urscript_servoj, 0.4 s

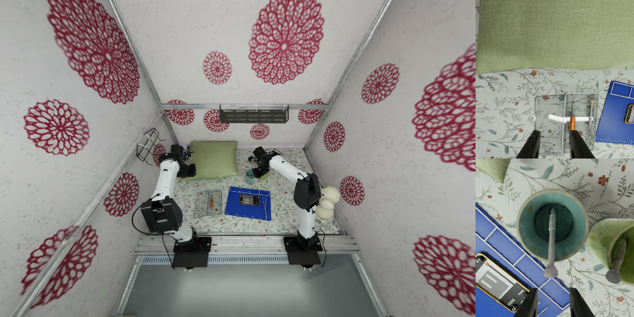R joints 29 117 103 -62 -4 -8, 386 -78 128, 18 16 -97, 61 -79 -2, 29. L joints 10 92 88 -71 11 3, 335 330 207, 30 -15 -94, 7 -98 18, 30. Camera -127 64 887, 66 -1 -75, -1 -100 1
servoj([0.5026, 2.0489, 1.7937, -1.0899, -0.0721, -0.1404]) # right
rq_move(174) # right
servoj([0.1739, 1.6063, 1.5387, -1.2473, 0.1975, 0.0471]) # left
rq_move(173) # left

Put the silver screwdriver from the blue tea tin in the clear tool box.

servoj([0.5180, 2.0716, 1.7811, -1.0405, -0.0509, -0.0897]) # right
rq_move(173) # right
rq_move(171) # left
